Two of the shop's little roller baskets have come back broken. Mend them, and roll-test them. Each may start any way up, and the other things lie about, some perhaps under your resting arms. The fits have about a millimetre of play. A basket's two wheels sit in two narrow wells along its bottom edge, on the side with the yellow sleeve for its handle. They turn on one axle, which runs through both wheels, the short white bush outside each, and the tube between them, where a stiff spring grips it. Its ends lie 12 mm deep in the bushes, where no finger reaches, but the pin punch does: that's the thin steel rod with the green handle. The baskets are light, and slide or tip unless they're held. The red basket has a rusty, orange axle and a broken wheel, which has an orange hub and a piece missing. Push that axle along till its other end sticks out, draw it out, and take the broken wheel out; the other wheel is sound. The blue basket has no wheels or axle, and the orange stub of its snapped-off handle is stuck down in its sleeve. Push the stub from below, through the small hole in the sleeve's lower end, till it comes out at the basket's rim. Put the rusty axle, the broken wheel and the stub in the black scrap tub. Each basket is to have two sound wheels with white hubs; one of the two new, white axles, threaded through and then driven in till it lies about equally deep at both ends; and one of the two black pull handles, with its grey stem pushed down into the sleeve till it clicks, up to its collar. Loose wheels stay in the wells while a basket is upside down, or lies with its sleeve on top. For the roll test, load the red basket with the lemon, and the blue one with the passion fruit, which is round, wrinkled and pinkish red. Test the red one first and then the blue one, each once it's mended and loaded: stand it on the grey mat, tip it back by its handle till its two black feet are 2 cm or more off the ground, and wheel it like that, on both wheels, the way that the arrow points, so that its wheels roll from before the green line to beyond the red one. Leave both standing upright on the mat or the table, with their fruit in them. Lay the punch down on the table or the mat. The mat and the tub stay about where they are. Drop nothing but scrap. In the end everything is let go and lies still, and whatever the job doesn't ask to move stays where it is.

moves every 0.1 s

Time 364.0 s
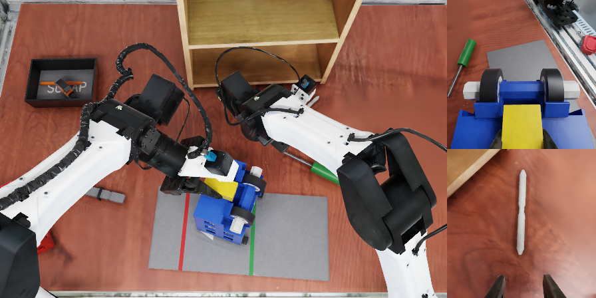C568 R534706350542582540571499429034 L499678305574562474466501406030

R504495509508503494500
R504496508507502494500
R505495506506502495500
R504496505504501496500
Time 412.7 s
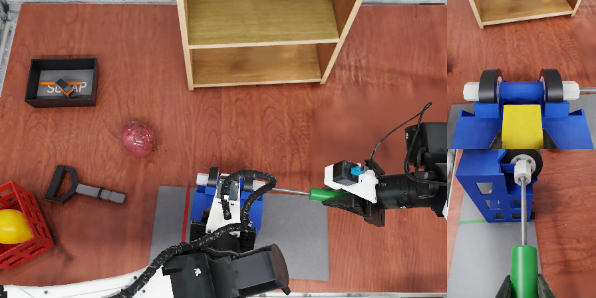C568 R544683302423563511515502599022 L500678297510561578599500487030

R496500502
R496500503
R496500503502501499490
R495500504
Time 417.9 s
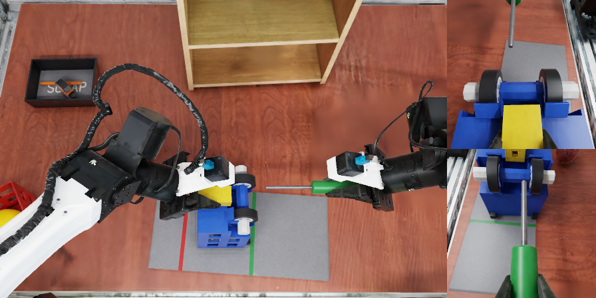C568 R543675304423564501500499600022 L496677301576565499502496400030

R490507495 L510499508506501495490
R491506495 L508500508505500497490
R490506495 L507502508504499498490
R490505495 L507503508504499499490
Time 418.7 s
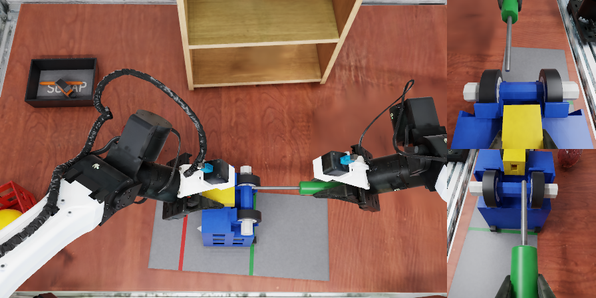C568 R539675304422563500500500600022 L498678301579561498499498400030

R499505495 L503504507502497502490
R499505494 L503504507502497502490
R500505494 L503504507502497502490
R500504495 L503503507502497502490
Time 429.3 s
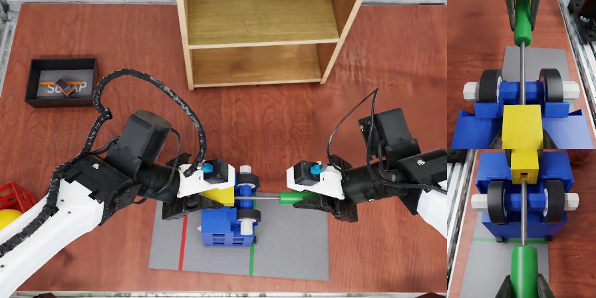C568 R530678300426567499502503600022 L498678301579562499500498400030

R508498497500499501490
R506497498500498501490
R504495500501499501490
R503494503
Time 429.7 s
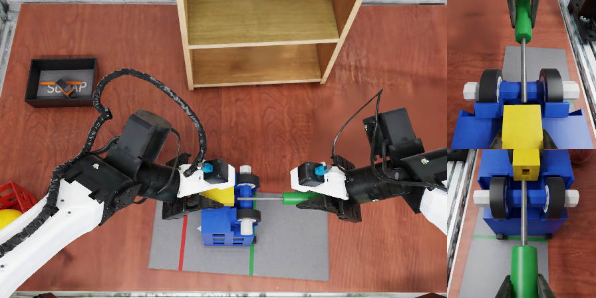C568 R531678300426567499501503600022 L498678301579562499500498400030

R501495504
R499495504
R497497503
R496498502501499502490
R497498502
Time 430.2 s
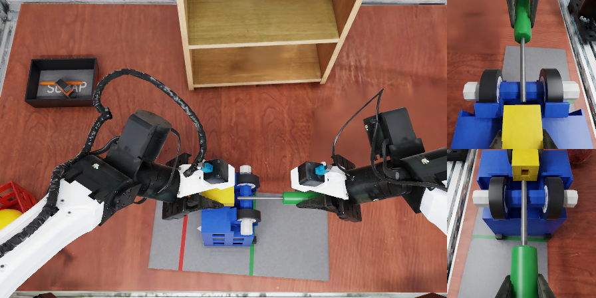C568 R531678300425567499501502600022 L498678301579562499500498400030

R497498501
R498498500
R498499500
R498498500
R498499500
R498499500
R498499500
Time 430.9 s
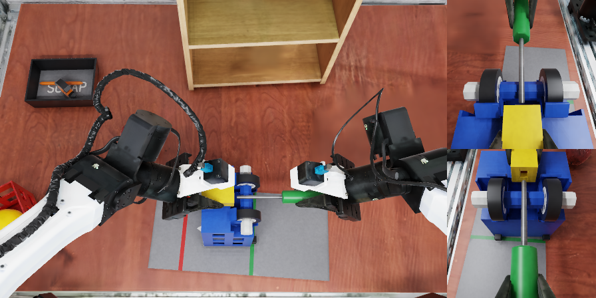C568 R531678300425566500501502600022 L498678301579562499500498400030

R498498500
R499498500
hold
hold
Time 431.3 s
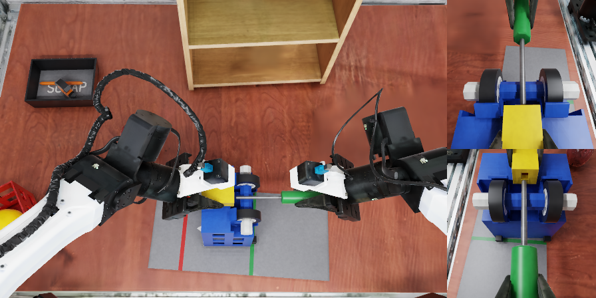C568 R531678300425566499501502600022 L498678301579562499500498400030

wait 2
R500499501
R499499503
R498499503
R498498503
R497497503
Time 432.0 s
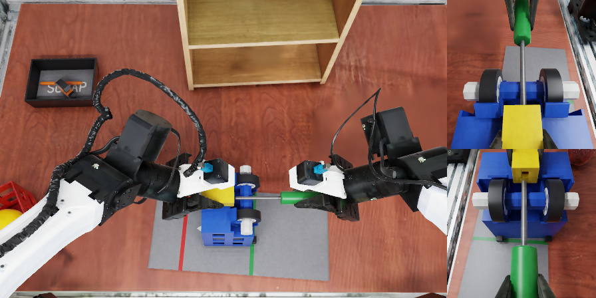C568 R531678300425566498501504600022 L498678301579562499500498400030

R496496503
R496496504502501500490
R496496505
R495497504
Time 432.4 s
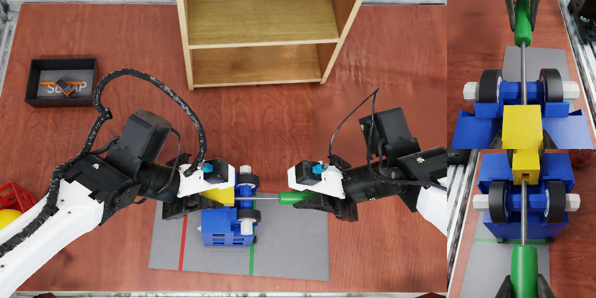C568 R530678300425566498501505600022 L498678301579562499500498400030

R492498503502500500490
R492498503
R493497504504499500490
R493497504504499500490
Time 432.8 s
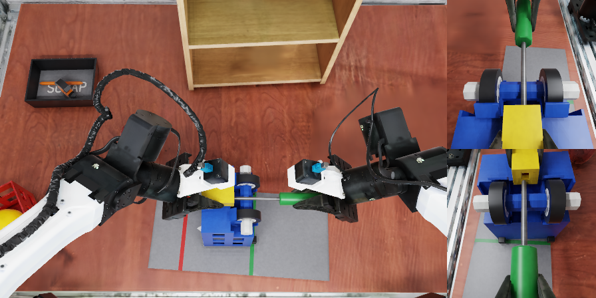C568 R530678300425566497502507600022 L498678301579562499500498400030

R493497504505499500490
R493497504505499500490
R493497504505498500490
R493497504505498500490
R493497504505498500490
R493497504505498500490
R493497504505498500490
R493497504505498500490
R493497504505498500490
R493497504505498500490
R497498502503498500490
R502499499502498500490
R506500499501499500490
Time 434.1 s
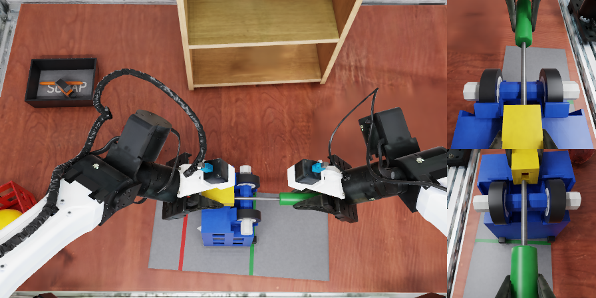C568 R530678299425566497502507600022 L498678301579562499500498400030

R510501499
R509499499
R507497501502499499490
R504494503504499499490
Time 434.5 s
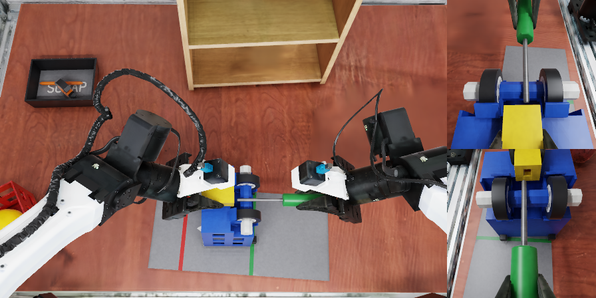C568 R531678299425566497501507600022 L498678301579562499500498400030

R503492506505500500490
R501493506505500500490
R499495506504500500490
R498497504504500500490
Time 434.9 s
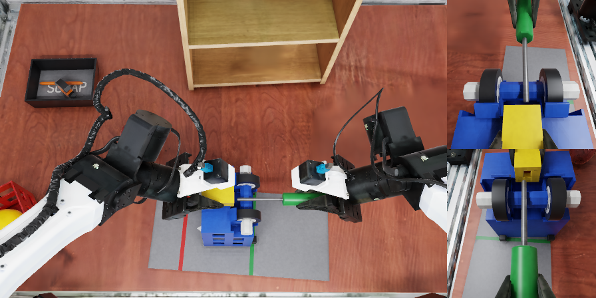C568 R531678299425566497501505600022 L498678301579562499500498400030

R497498503504500500490
R498498503503500499490
R499499501
hold
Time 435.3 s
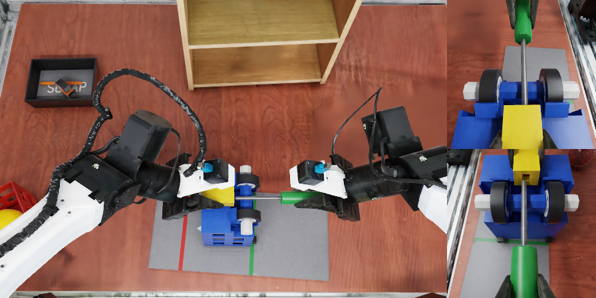C568 R531678300424565497500504600022 L498678301579562499500498400030

R501499502
R501499502
R501499502
R501499502
R501499502
R501499502
R501499501
R501498501
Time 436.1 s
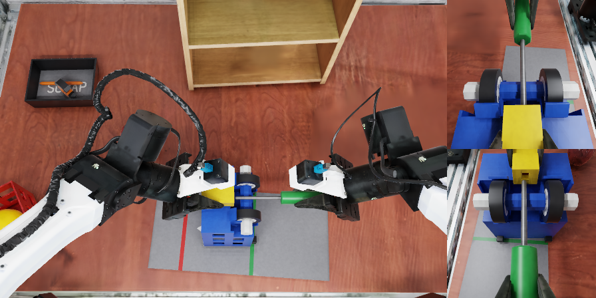C568 R531678300425566498501503600022 L498678301579562499500498400030

hold
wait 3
R499499501
R499499502
R498499502
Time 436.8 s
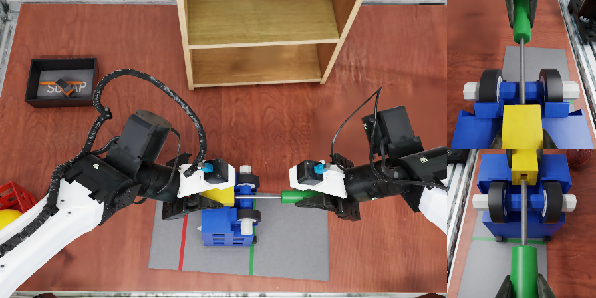C568 R531677300425566499501502600022 L498678301579562499500498400030

R498500502
R497501501
R497501501
R497501502
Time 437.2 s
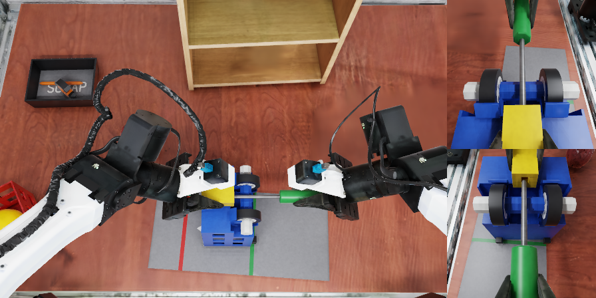C568 R530677300425566499501502600022 L498678301579562499500498400030

R497501504500501500490
R495502502
R493502500500500500490
R495503500
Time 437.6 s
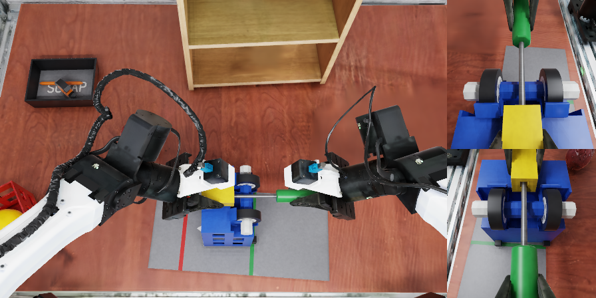C568 R528677300425566499500502600022 L498678301579562499500498400030

R498503500
R500503500
R500503500
R500503500
R500503500
R500503500
R500503500
R500503499
R500503499
R500503499
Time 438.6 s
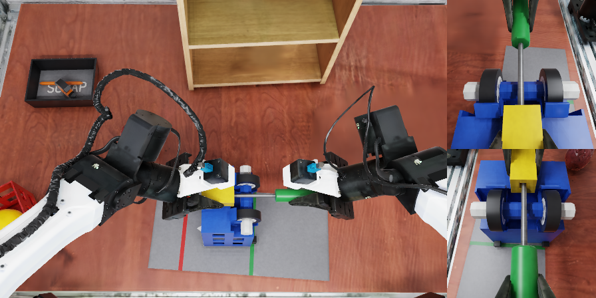C568 R528677301425566500501501600022 L498678301579562499500498400030

R500503499
R500503499
R493502501499501501490
R487502503
R487502503
R484501503
